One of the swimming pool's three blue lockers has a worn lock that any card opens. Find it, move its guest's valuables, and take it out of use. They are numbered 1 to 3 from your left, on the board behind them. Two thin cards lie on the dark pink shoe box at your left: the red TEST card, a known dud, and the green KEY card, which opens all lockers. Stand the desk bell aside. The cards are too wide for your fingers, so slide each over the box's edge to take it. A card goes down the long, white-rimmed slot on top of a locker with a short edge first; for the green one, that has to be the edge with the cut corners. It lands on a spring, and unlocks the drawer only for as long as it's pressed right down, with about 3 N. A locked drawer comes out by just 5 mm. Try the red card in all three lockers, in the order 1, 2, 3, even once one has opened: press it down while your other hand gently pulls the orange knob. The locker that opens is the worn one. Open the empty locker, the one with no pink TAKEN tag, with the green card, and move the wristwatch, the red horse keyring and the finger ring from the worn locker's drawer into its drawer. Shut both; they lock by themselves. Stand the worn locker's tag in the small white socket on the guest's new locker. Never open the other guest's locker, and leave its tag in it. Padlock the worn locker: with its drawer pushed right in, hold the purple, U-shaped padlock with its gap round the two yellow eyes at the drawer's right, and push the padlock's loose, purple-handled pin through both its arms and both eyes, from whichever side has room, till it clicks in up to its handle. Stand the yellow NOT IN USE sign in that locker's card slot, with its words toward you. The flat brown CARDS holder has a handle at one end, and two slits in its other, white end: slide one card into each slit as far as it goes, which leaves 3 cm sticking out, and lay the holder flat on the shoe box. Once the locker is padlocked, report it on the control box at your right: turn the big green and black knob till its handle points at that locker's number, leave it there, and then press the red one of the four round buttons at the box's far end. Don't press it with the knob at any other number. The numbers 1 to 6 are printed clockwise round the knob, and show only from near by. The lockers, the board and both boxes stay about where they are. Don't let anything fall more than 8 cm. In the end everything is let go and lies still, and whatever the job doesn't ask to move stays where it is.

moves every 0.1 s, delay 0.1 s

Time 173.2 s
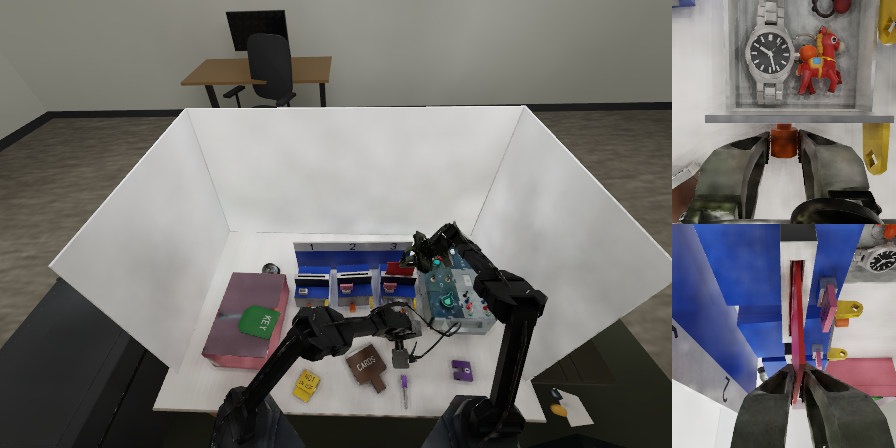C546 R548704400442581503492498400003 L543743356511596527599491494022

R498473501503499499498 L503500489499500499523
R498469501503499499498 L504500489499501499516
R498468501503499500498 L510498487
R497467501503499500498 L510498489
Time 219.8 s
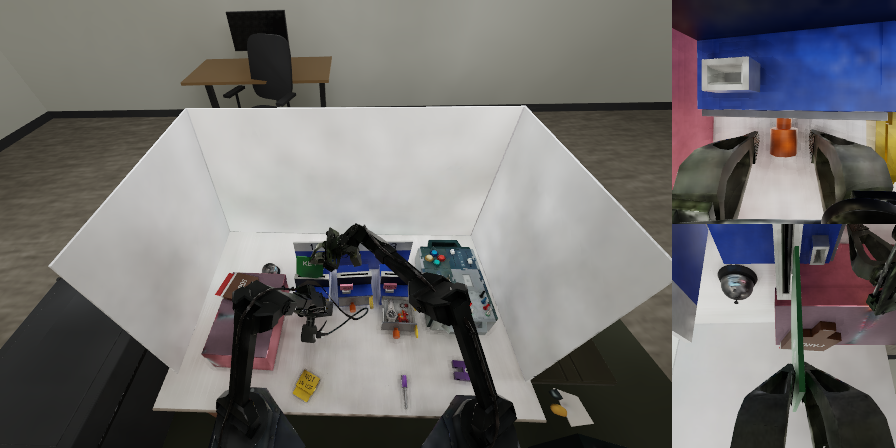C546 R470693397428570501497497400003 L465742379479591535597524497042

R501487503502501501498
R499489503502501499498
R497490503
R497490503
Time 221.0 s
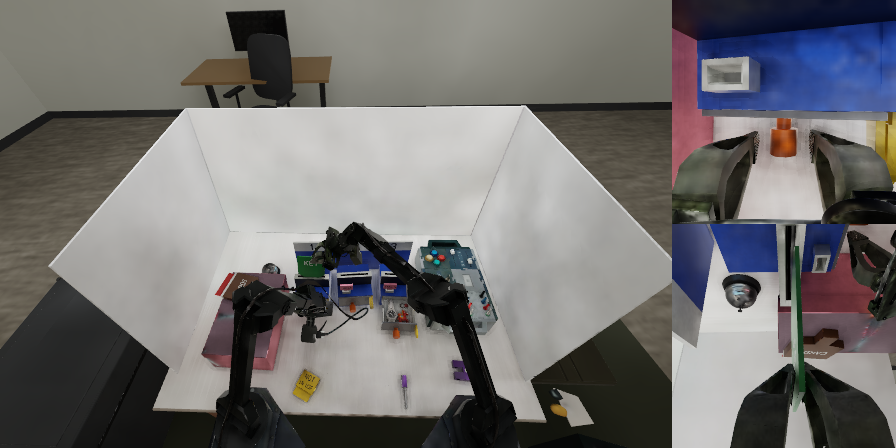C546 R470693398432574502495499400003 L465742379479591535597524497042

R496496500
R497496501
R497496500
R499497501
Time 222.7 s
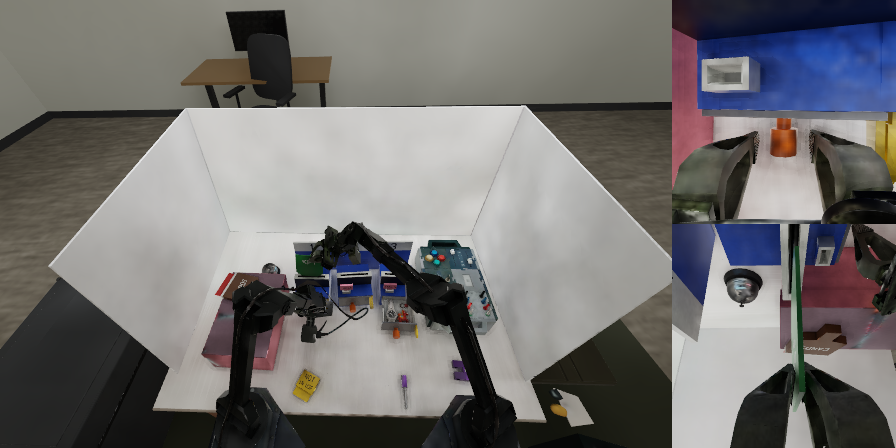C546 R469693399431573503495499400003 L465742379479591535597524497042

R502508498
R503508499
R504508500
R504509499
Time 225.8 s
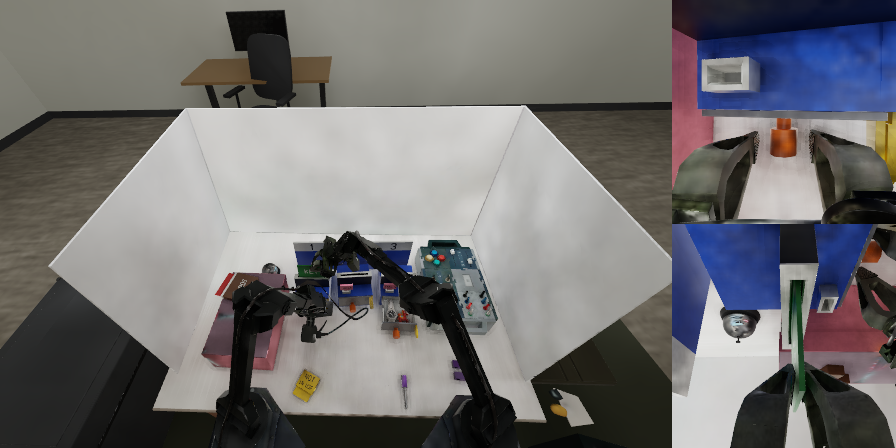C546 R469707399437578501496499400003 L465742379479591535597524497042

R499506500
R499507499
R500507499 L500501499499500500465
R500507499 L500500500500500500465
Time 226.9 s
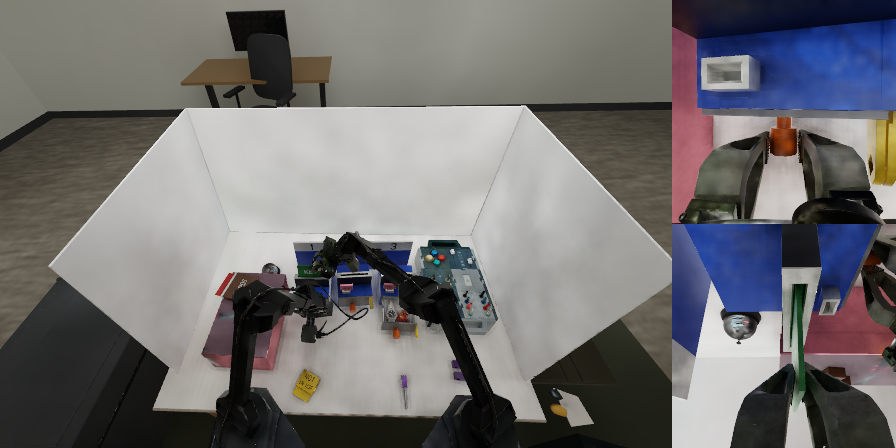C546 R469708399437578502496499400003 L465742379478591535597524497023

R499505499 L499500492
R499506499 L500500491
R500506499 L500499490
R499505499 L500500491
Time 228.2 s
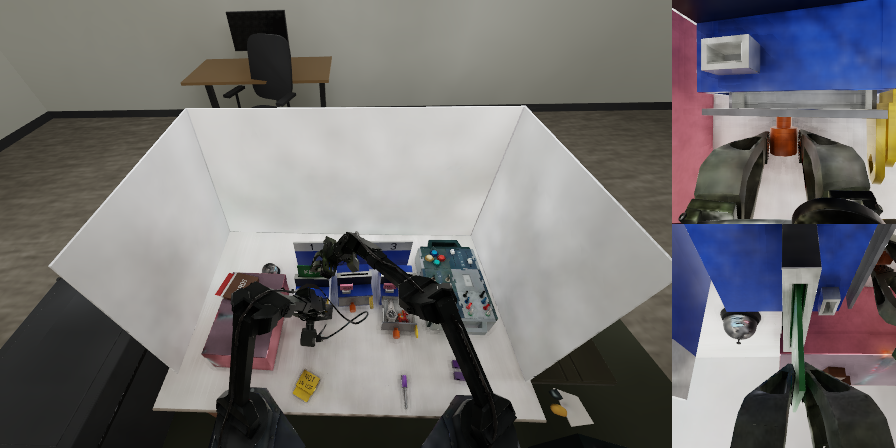C546 R469708399437578502496499400003 L464742376479591535597524497023

R499505498
R500505499
R499506498
R499506498
R500505499
R499505498
R499505499
R499506498
R499505499
R500505499
R500505499
R500505499 L500500487
R500506499 L500501474
R497502500 L500500467
R495497501 L500500465
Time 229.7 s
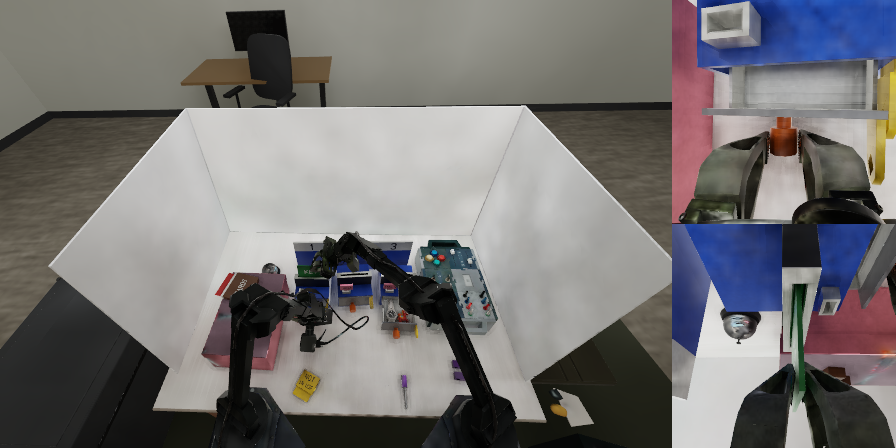C546 R469708399437578502496499400003 L464742368478591535597524497023

R496494501 L500500465
R497490500 L500500465
R497485500 L500500471
R496482500 L500500477
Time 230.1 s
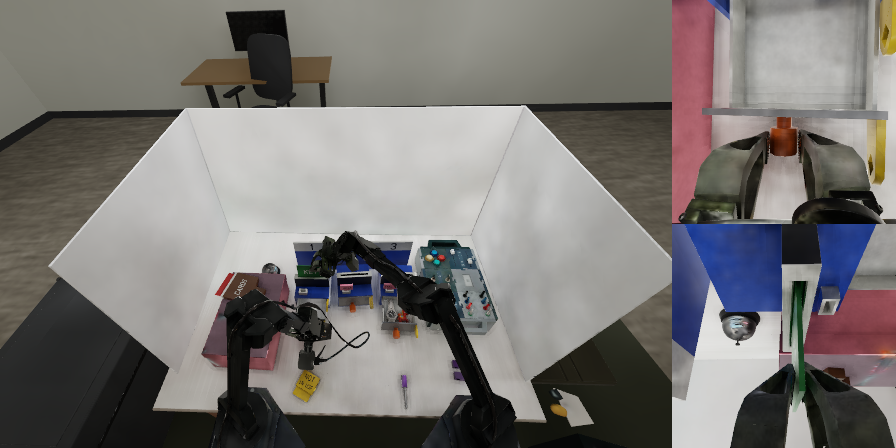C546 R468707399438579501496498400003 L464742356478591535597524498023

R497478501 L500500487
R497476501 L500500495
R497475500
R496471501
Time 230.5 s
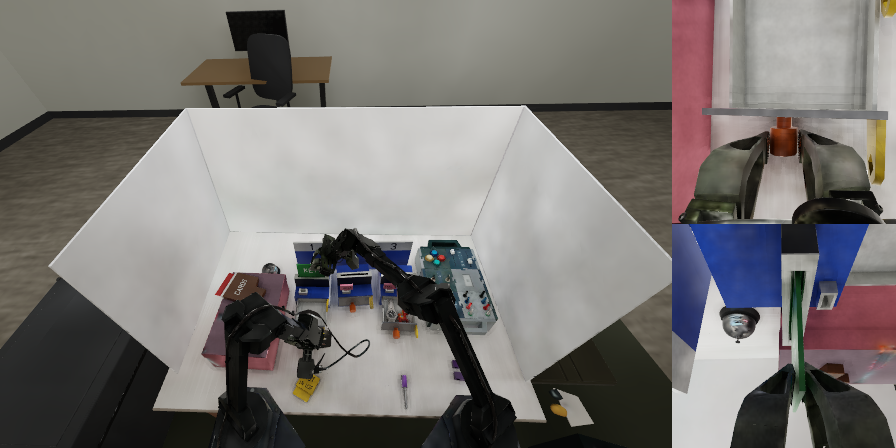C546 R468705399439579500496498400003 L464742353478591535597524498023

R496468501 L499500501499501500522
R497466501503500501498 L500500501500501500522
R497465501503500502498 L500500501500501500516
R496462500503500502498
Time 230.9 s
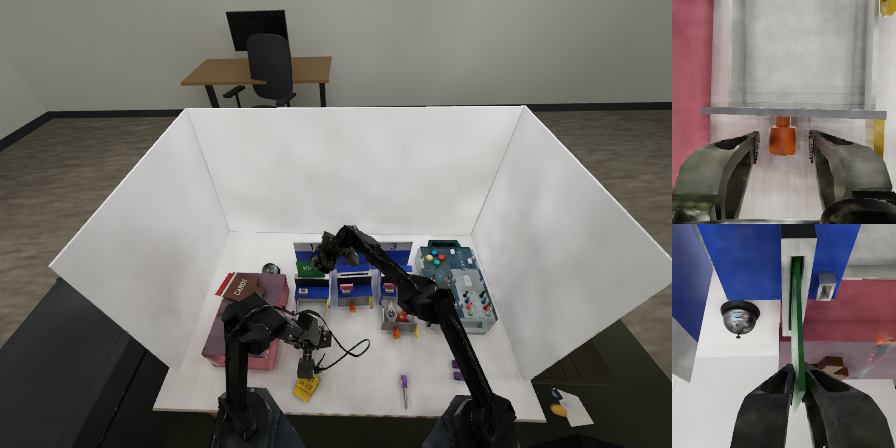C546 R468701399440580500496497400003 L464742353479591535597524498044

R497461499503500502498
R496460498503500503498
R496463499503500503498 L499493499
R496466499503500503498 L500488499
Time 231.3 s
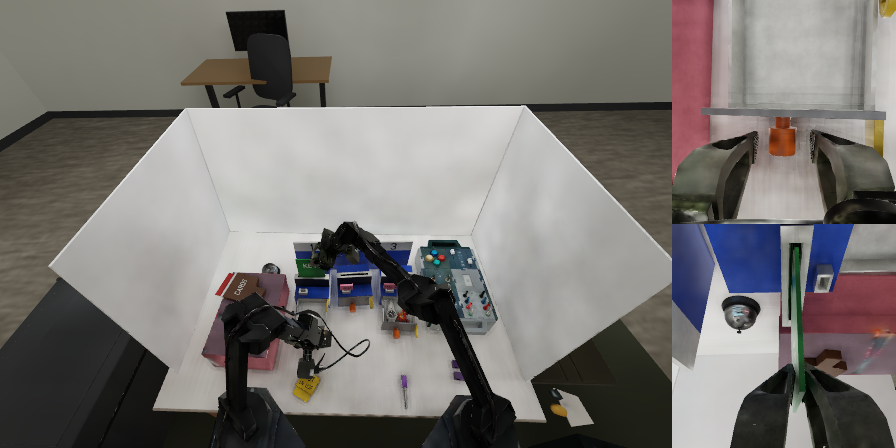C546 R469698399441581500496497400003 L464742353479591535597524497044

R495469499503500503498 L500486498
R496471499503500503498 L500488497
R495472499503500503498 L500491497
R495472499503500504498 L501492497
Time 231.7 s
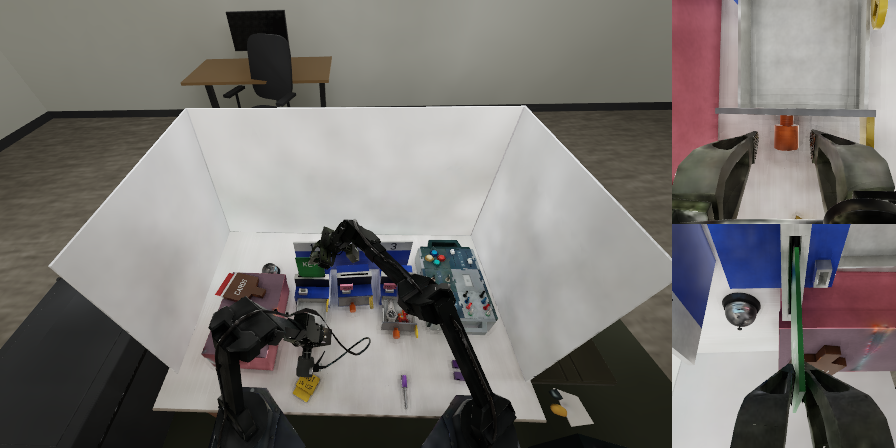C546 R469696399441581500496497400003 L464737353479591535597523498044

R495473499503500503498 L501494497
R495472499503500503498 L501494497
R495472499503500503498 L501494497
R496477499503499503498 L501495497
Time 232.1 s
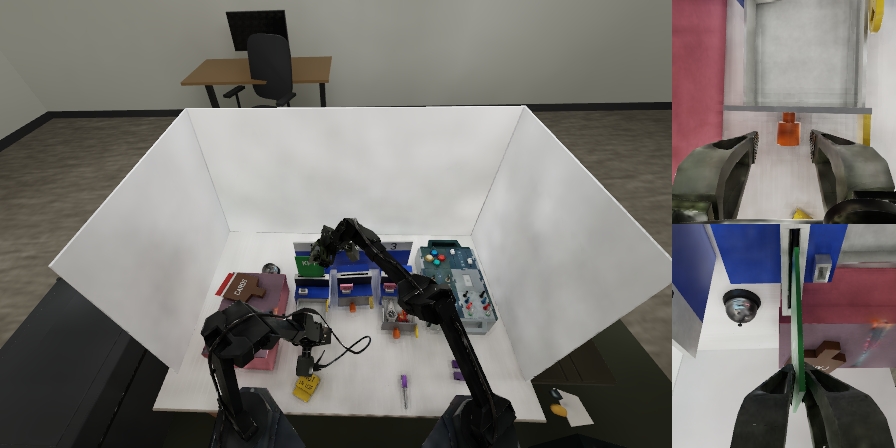C546 R468694399440580500496497400003 L464735352479591535597523498044

R497481500502500503498 L501497498
R498483500502500502498 L501499498
R499482501503500502498 L501500498
R499486501 L501500498
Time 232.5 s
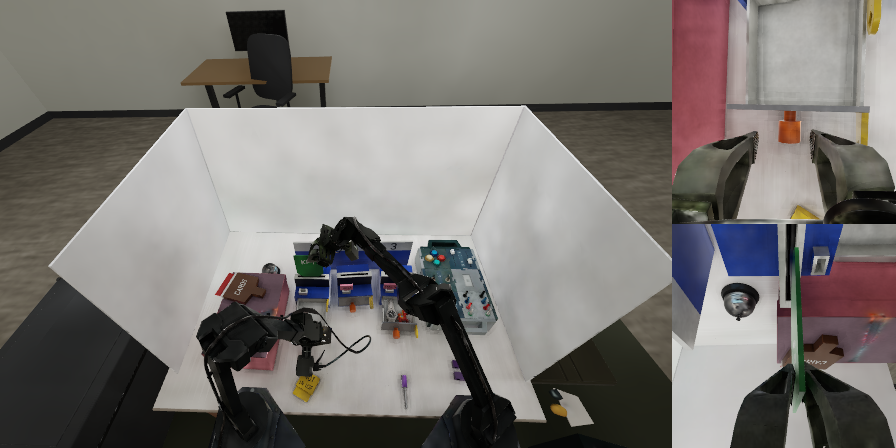C546 R468691398439579501496498400003 L464734352479591535597523498044

R499493501
R499497500 L501501498
hold
hold
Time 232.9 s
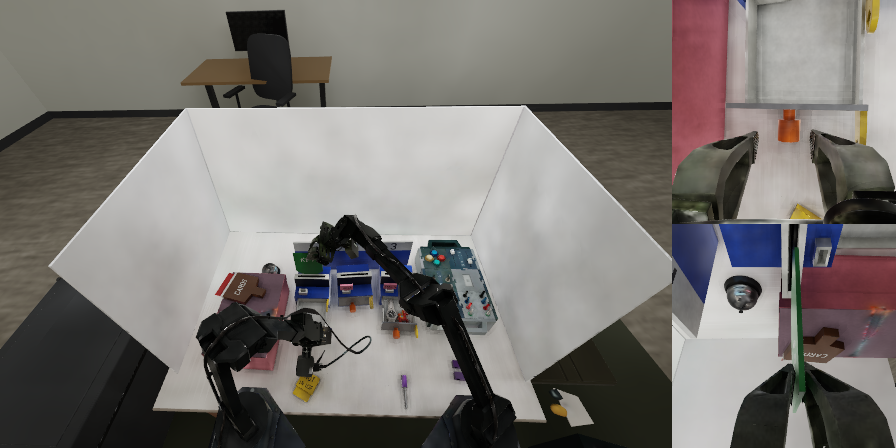C546 R468689399439579502496499400003 L464734352479591535597523498044

hold
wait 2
R512492490490501503498 L497478496503494497500
R526485482481502505498 L494456492506489493500
R538486479474503506498 L486445496508480490500
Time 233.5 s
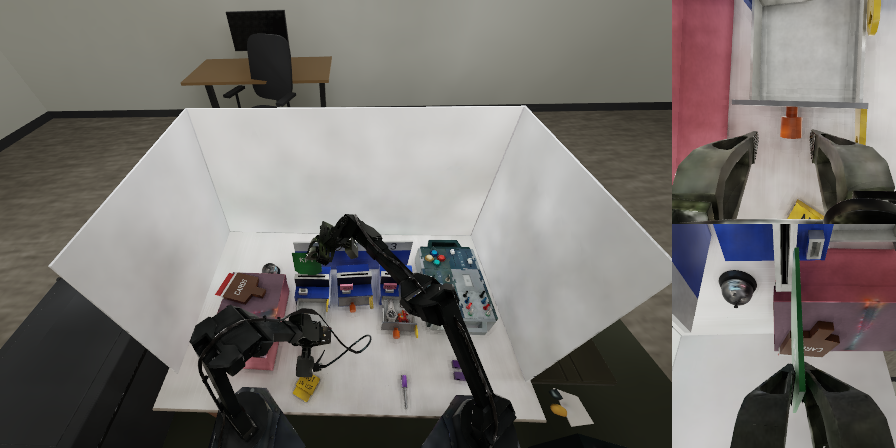C546 R469685394436576495498491400003 L463727350480591537598520504044

R545492483472504505498 L480447501507474488500
R545499483470504505498 L470459511503468489500
R541502479470503506498 L464469520500465490500
R538501478470503507498 L463475528498464490500
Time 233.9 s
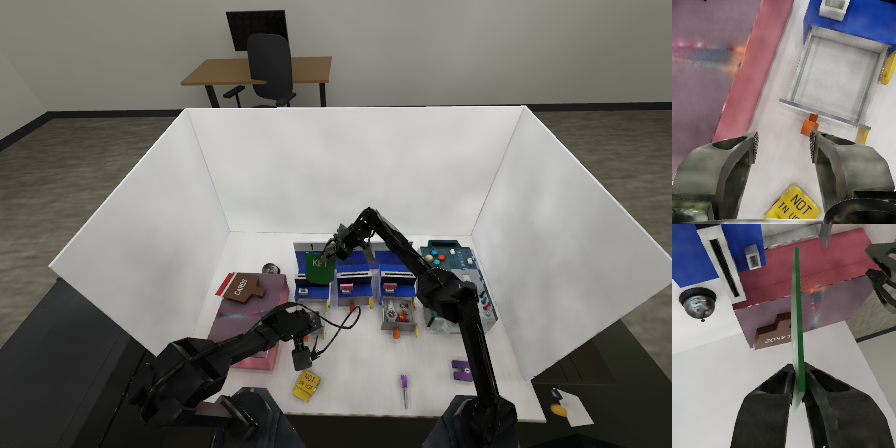C546 R483681388429566475496460408003 L454713352478592533592508538044

R537500479470504507498 L462478531497465490500
R537501480470504507498 L461483533496465490500
R537501481470504508498 L461487535495465489500
R536501482470505509498 L460492539494467487500
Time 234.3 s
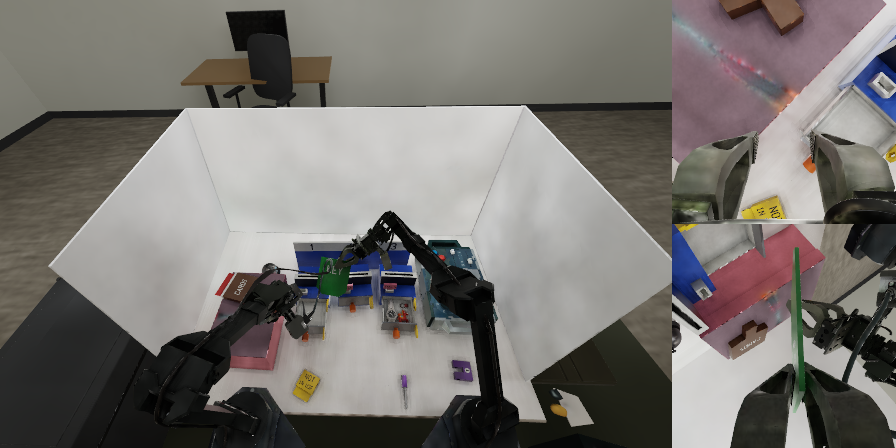C546 R494680380423548458498433426003 L441707362478596518569502572044

R534500482470505509498 L458496542494468485500
R523502488479504506498 L457500545494469483508
R512503494489502503498 L457503546495471482508
R505504498494501501498 L468514539498479486505
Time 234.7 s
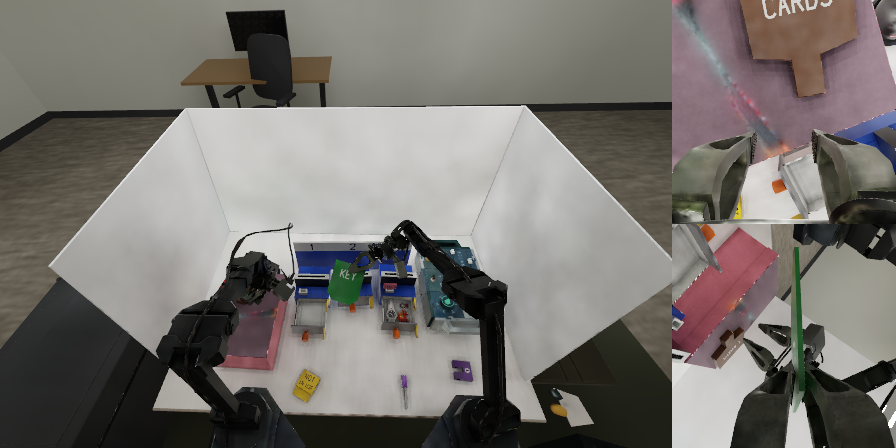C546 R502678376418532453501419442003 L428707376492600502538501592051

R503505498495500500498 L479524530500487491500
R503505498495500500498 L491517519501494496500
R502506498495500500498 L496505513502497498500
R502506499496501500498 L497497509502498499500
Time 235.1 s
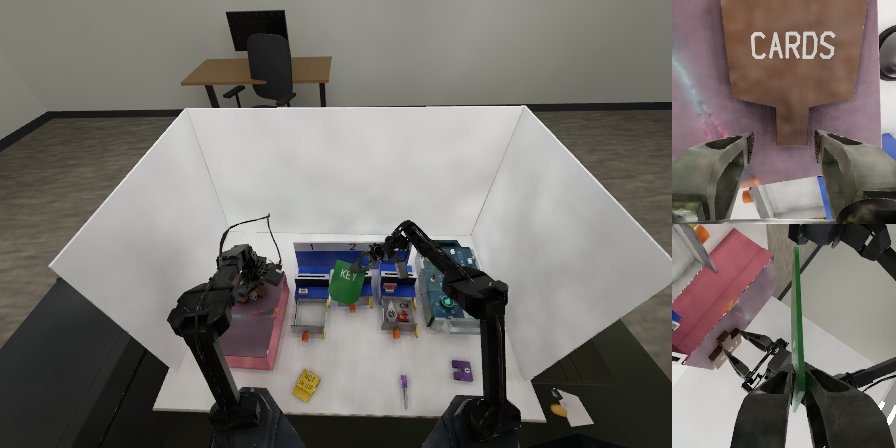C546 R502678376418531452502418443003 L424714382499600499529501596052

R502507500497501500498 L497496508
R502505501 L496495507
R501504501 L496495507
R501504501 L497496504
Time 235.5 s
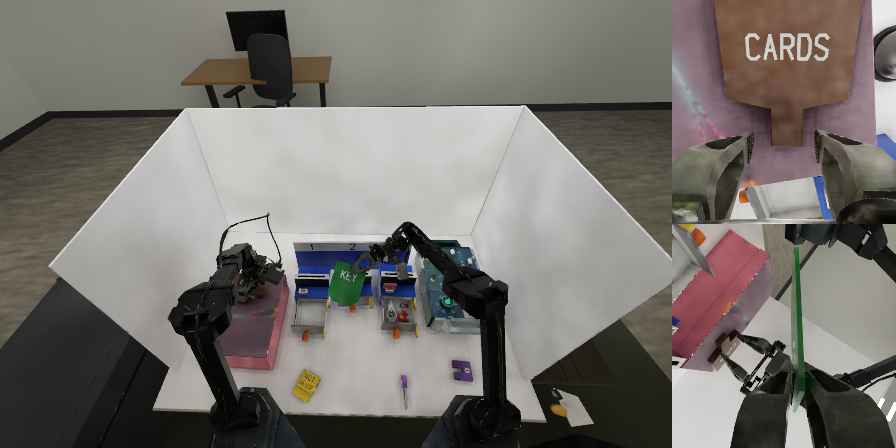C546 R503679375418530452502417445003 L423714383500600500528500596052

R501504501 L498498503
R500503500 L499498502
hold
hold
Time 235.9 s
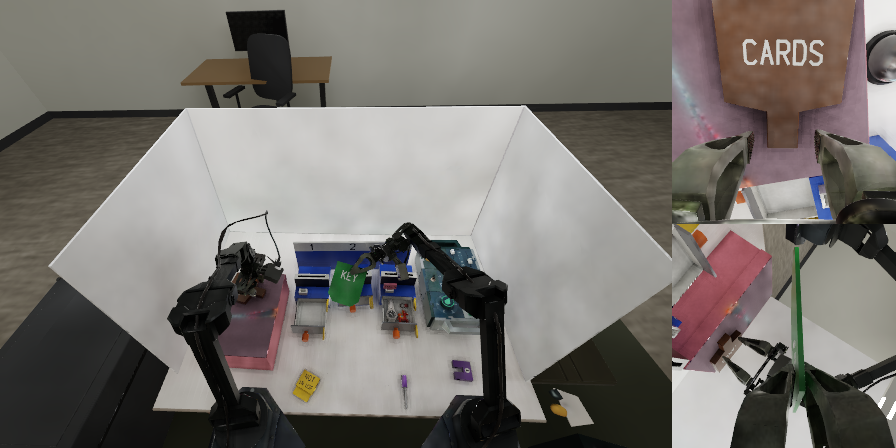C546 R503679375417530452502416445003 L423713384500600501527499596052

hold
L499505500501501500500
L498511500
L499514499
L500515496
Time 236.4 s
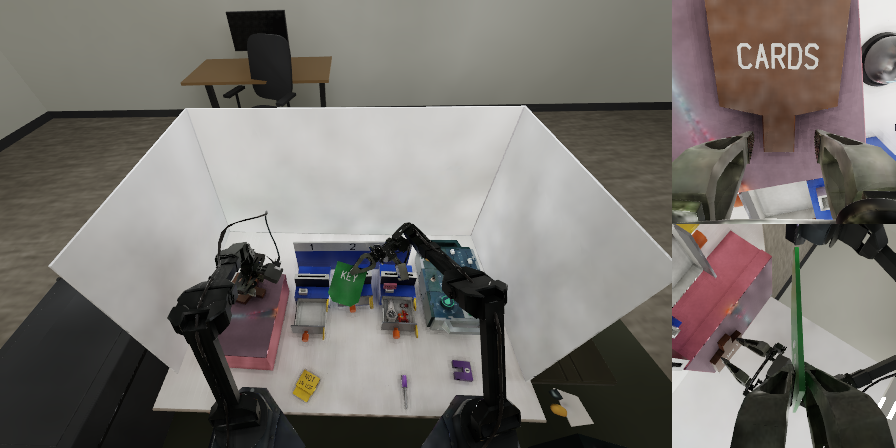C546 R503679375417530452502416446003 L422715385500600502528498596052

L502514496
L502515495
L501511494
L502507494
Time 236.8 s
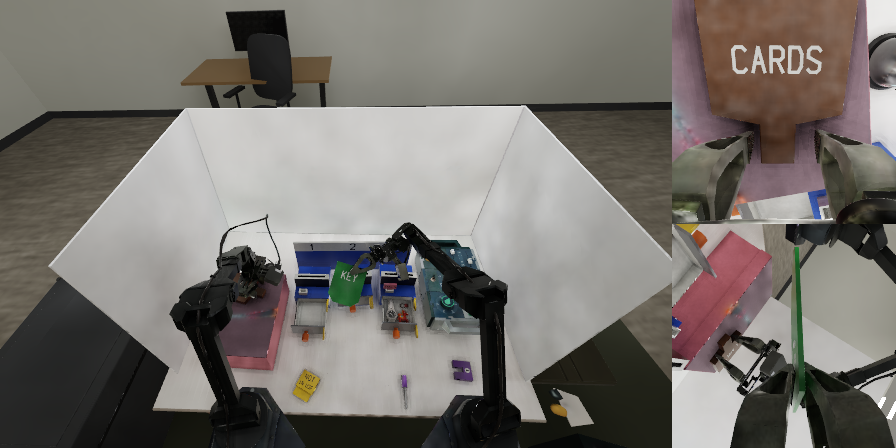C546 R503679375417530452502416446003 L422718385500600502527498596052

L501504495
L501504495
L501504495
L501504495
L501503497499500500464
